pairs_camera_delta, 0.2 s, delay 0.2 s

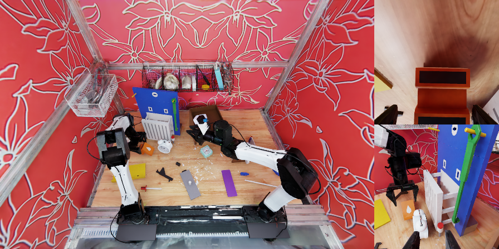R 15 27 784, -85 -26 45, 50 -66 56, 29. L -280 141 943, 27 68 69, 17 -73 66, 81. Camera 862, -1 -66 -75

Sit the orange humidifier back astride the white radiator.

R: rotation rx=+0.1 ry=+0.0 rz=+0.0 grip=+1 | L: position x=+4 y=-5 z=+3 rotation rx=+1.3 ry=-0.2 rz=+0.4 grip=+1
